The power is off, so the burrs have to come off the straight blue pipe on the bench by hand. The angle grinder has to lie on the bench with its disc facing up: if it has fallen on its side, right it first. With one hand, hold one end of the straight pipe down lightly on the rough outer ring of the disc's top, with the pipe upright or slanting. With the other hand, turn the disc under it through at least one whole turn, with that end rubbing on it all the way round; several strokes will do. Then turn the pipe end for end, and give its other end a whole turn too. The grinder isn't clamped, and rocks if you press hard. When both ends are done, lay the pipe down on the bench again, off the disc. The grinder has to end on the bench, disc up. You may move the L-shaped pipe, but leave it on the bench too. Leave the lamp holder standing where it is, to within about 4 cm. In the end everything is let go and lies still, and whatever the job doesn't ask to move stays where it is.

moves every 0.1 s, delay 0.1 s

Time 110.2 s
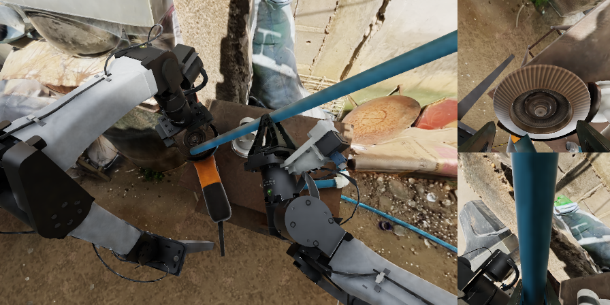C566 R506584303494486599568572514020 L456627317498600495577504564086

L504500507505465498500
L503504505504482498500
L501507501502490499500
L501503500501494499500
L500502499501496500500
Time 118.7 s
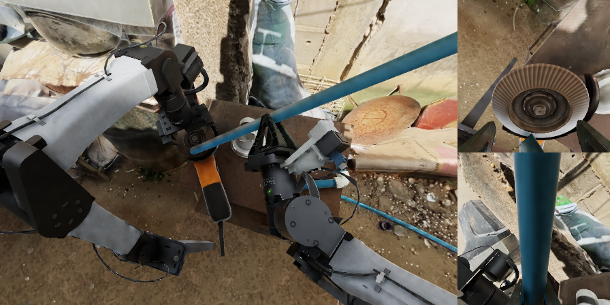C566 R506584303494487599568572514020 L456627317498600495587504550086

L503494507505451498500
L503500507505470498500
L502505505504484498500
L500507501502491499500
L500503500501494499500
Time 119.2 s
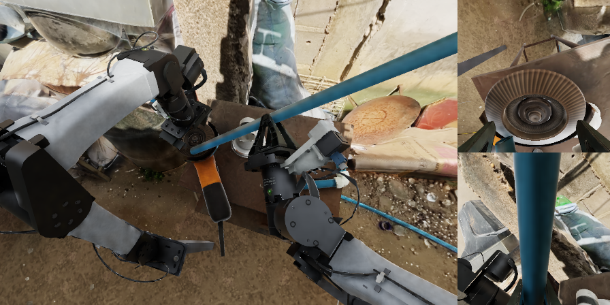C566 R506584303494487599568572514020 L457629319500600497555502584086

L500501500501496500500
L499502499500497500500
L499505498499497501500
L499508497498497501500
L498510496498498501500
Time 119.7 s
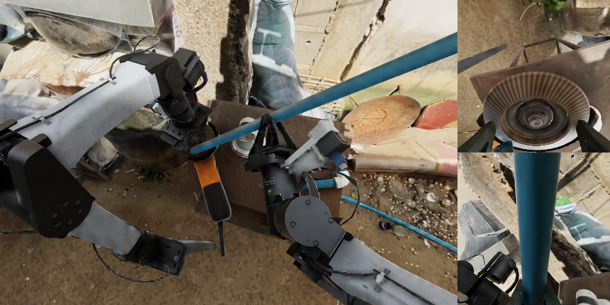C566 R506584303494487599568572514020 L457630318500600497553502585086

L498510496498498501500
L498510496497498502500
L498510496497498502500
L498510496497498502500
L498510496497498502500
L498510496497498502500
L498510496497498502500
L497510496497498502500
L497510496497498502500
L498510496497498502500
L498510496497498502500
L498510496497498502500
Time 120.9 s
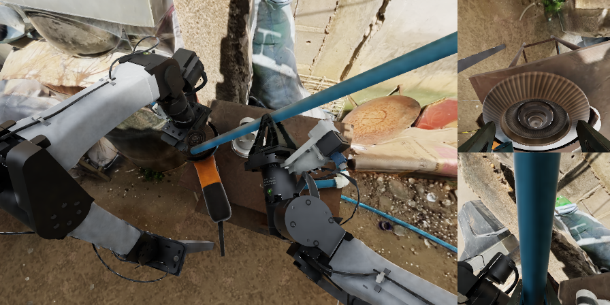C566 R506584303494487599568572514020 L457630318501600498552501585086

L497510496497498502500
L497510496497498502500
L498510496497522501500
L498510496496546501500
L498510496496566501500
L498510496496576501500
L498510495496573501500
L498510495496568501500
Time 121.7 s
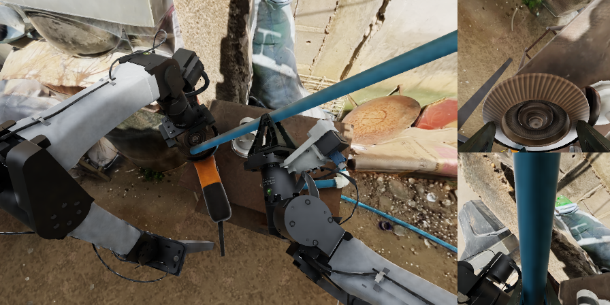C566 R506584303494486599568572514020 L457630319500600498590501543086

L498510495496547501500
L497510496496529502500
L498495498498515501500
L499483499499508500500
L501474502501504500500
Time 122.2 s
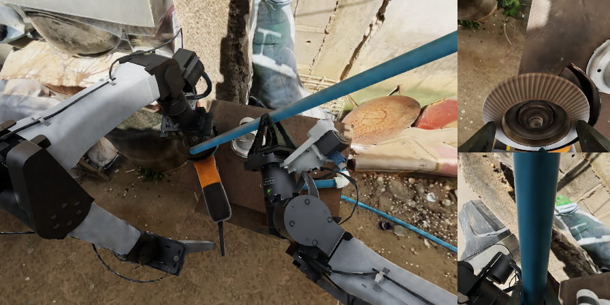C566 R506584303494487599568572514020 L457630318499600497600501497086

L503474507504502498500
L505478511507477498500
L503484508506454498500
L503485507506434499500
L503485507506423499500
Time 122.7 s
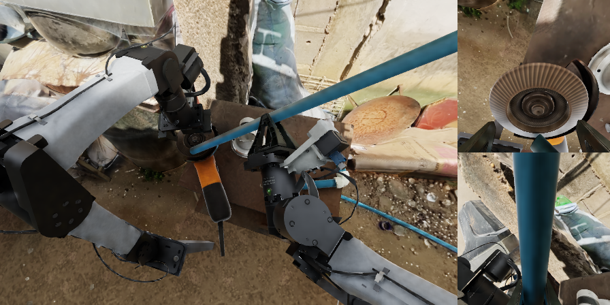C566 R506584303494487599568572514020 L457627317498600495599503516086

L503485507506424499500
L502485508506428499500
L502493508506449498500
L502499508505469498500
L501504505504484499500
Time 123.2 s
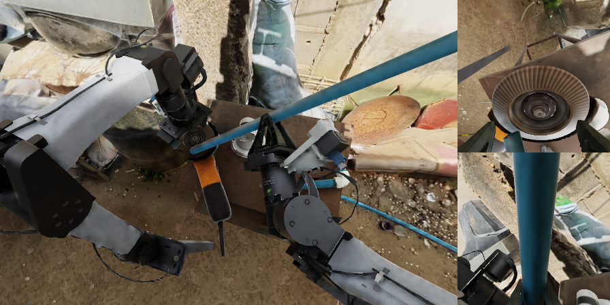C566 R506584303494487599568572514020 L457628318500600496559503581086

L500506501502491499500
L499503501502494500500
L499501500501496500500
L499502499500497500500
L498505498499497501500
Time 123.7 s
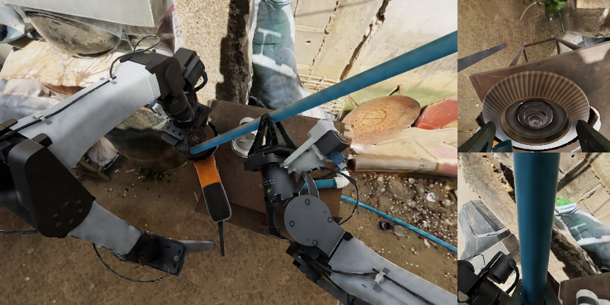C566 R506584303494487599568572514020 L457630318501600497551502586086

L498508497499498501500
L497510496498498502500
L497510496497498502500
L497510496497498502500
L497510496497498502500
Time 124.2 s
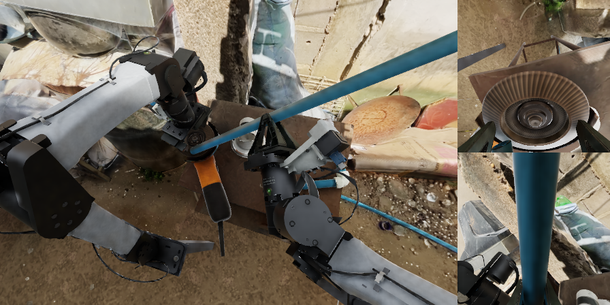C566 R506584303494487599568572514020 L457630318501600498551502586086

L497510496497498502500
L497510496497498502500
L497510496497498502500
L497510496497498502500
L497510496497498502500
L497510496497498502500
L497510496497498502500
L497510496497498502500
L497510496497498502500
L497510496497498502500
L497510496497498502500
L497510496497521502500
L497510496497545501500
L497510496496565501500
L498510495496576501500
L497510495496574501500
L497510495496570501500
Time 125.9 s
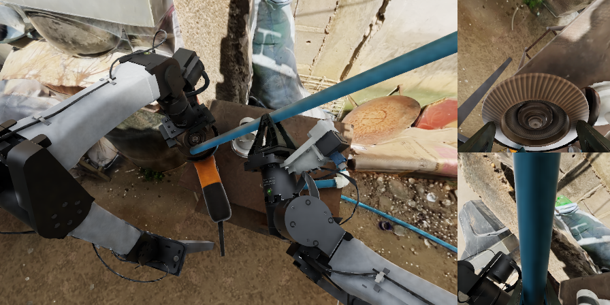C566 R506584303494486599568572514020 L457630319500600498590501544086

L497510495496549501500
L497510496496530502500
L498495498498515501500
L498483499500508501500
L500474503502504500500
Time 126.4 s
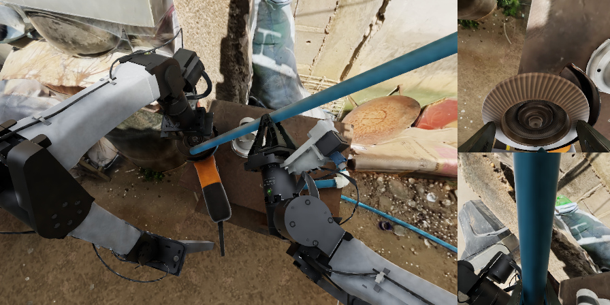C566 R506584303494487599568572514020 L457630318499600496600501497086

L502474507504502498500
L504478511506478498500
L502484508506454498500
L502486508505433499500
L502486508505423499500
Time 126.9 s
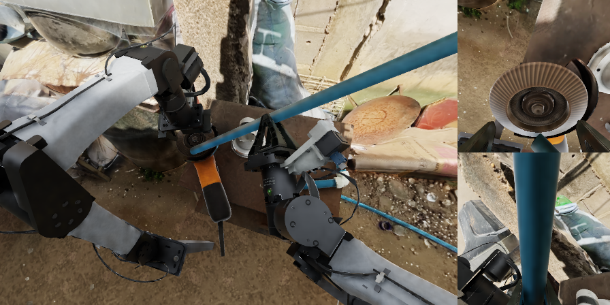C566 R506584303494487599568572514020 L457627317498600495599503516086

L502486508506425499500
L502486508506430499500
L502494508505451499500
L502500508505470498500
L501505506504484499500
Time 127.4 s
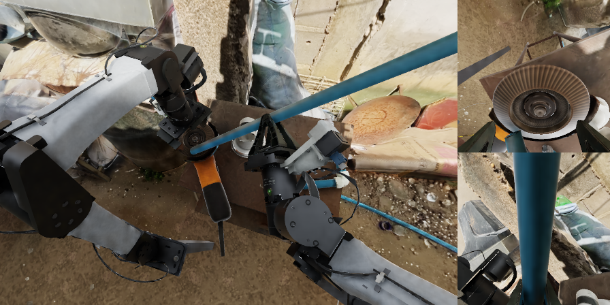C566 R506584303494487599568572514020 L457627318500600496560503580086

L499508501502491500500
L499503501502494500500
L498502500501496500500
L498502500500497500500
L498505499499497501500
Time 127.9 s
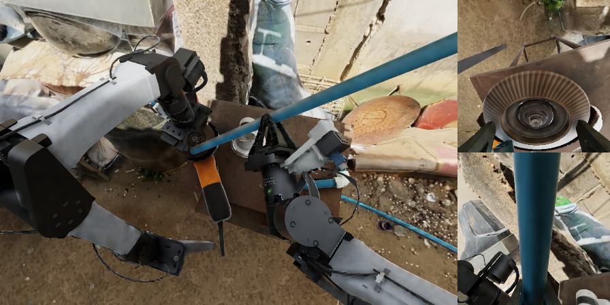C566 R506584303494487599568572514020 L457630318501600497553502585086

L497508498499497501500
L497510497498497502500
L497510497498497502500
L497510497498497502500
L497510497497497502500
L497510497497497502500
L497510497497498502500
L497510497497498502500
L497510497497498502500
L497510497497498502500
L497510497497498502500
L497510497497498502500
L497510497497498502500
L497510497497498502500
L497510497497498502500
L497510497497498502500
L497510497497521502500
L497510497497545501500
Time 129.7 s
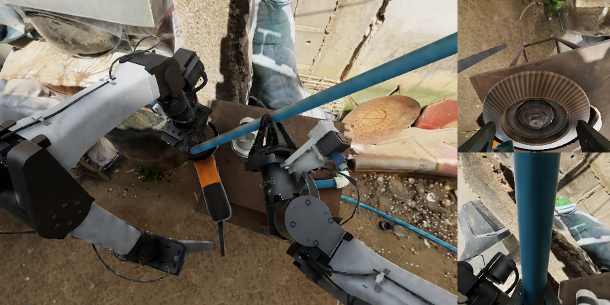C566 R506584303495487599568572513020 L457630318501600498554502584086

L497510496496565501500
L498510495496576501500
L498510495496573501500
L498510495496568501500
L497510495496547501500
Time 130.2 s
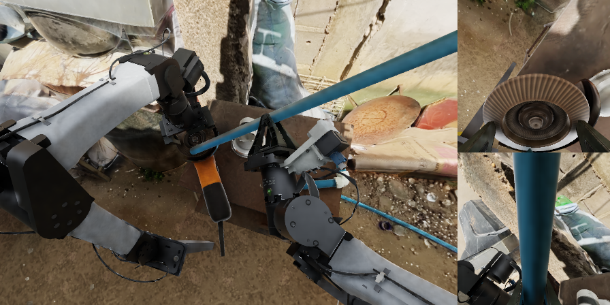C566 R506584303494486599568572514020 L457630319500600498596501527086

L497510495496529501500
L498495497498515501500
L498483499499508500500
L500474502501504500500
L502474508504502498500
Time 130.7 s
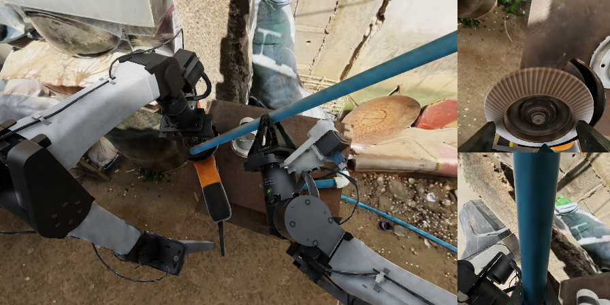C566 R506584303494487599568572514020 L456630317497600494600502495086

L504478511507477498500
L503484508506453498500
L502485507505433498500
L502485507505423499500
L502485507505426499500
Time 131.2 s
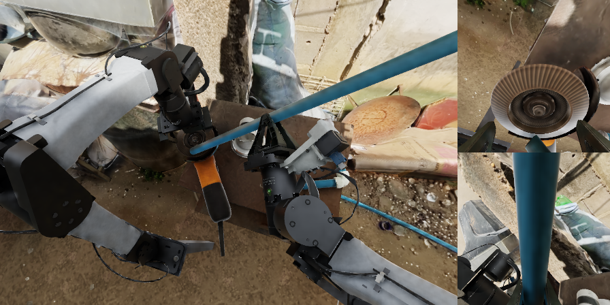C566 R506584303494487599568572514020 L456627317498600495594503533086

L503485507506430499500
L503493507506451498500
L502500508505470498500
L501504505504484499500
L499506501502491499500
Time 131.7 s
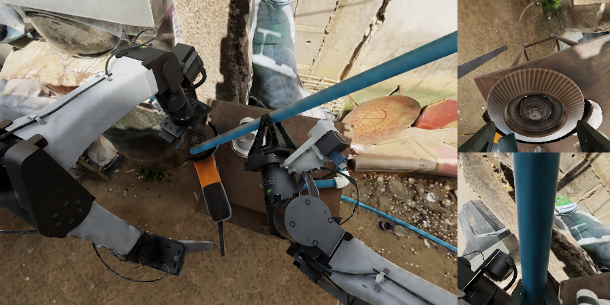C566 R506584303494487599568572514020 L457628319500600497556502582086

L499503501502494499500
L499501500501496500500
L498502499500497500500
L498505498499497501500
L498508497499497501500
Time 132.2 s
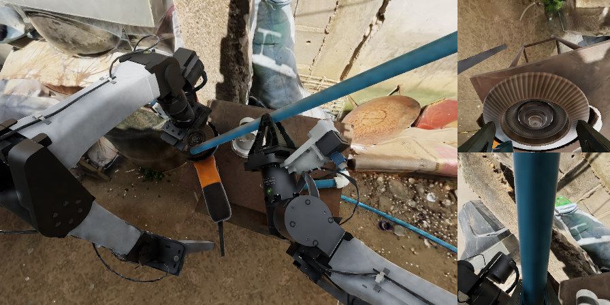C566 R506584303494487599568572514020 L457630319500600497553502585086

L497510496498497501500
L497510496497497502500
L497510496497498502500
L497510496497498502500
L497510496497498502500
L497510496497498502500
L497510496497498502500
L497510496497498502500
L497510496497498502500
L497510496497498502500
L497510496497498502500
L497510496497498502500
L497510496497498502500
L497510496497498502500
L497510496497498502500
L497510496497521502500
L497510496496545501500
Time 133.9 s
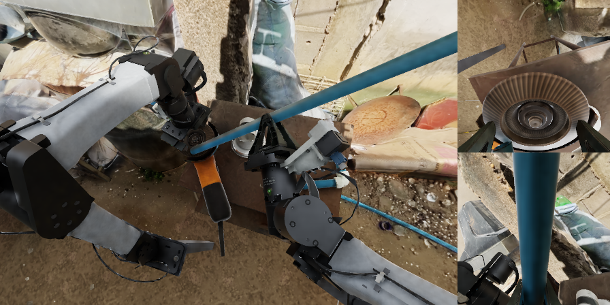C566 R506584303495487599568572514020 L457630319501600498554501584086

L497510496496565501500
L497510495496576501500
L497510495496573501500
L497510495496568501500
L497510495496547502500
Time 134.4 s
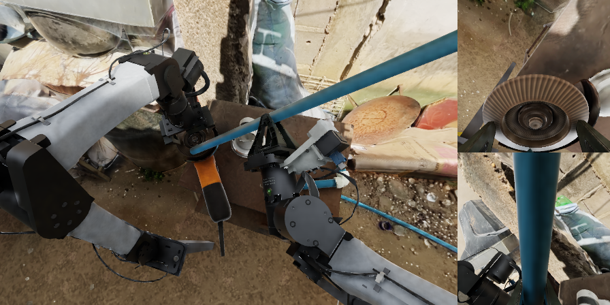C566 R506584303494486599568572514020 L457630319500600498596501527086

L496510495496529502500
L497495497498515501500
L498483499499508501500
L499474502501504500500
L502474508504502498500
